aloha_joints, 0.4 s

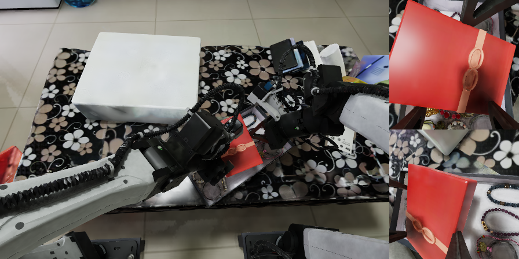R joints -9 84 51 -49 -36 -41, 273 -172 99, 20 56 -80, 62 -71 -34, 0. L joints -51 87 45 -9 5 2, 225 -74 81, 32 -54 -78, -83 -56 5, 77. Camera 52 0 566, 46 -3 -89, -4 -100 2
[-0.898, 1.519, 0.779, -0.162, 0.089, 0.039, 0.82, -0.150, 1.472, 0.893, -0.855, -0.622, -0.722, 0.00]

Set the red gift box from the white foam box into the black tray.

[-0.876, 1.532, 0.781, -0.049, 0.191, 0.140, 0.81, -0.167, 1.603, 0.966, -0.955, -0.692, -0.881, 0.00]
